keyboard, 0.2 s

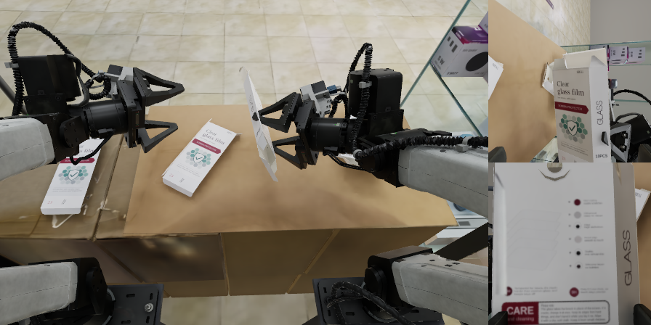R 49 392 348, -86 35 37, 38 93 1, 85. L -122 367 378, 85 25 47, 27 -96 2, 93. Camera 550, 1 82 58, 100 -2 0

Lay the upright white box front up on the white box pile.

R> a7 r7 w3 k2 e1 j6 x5 L> d20 r6 w4 k1 l6
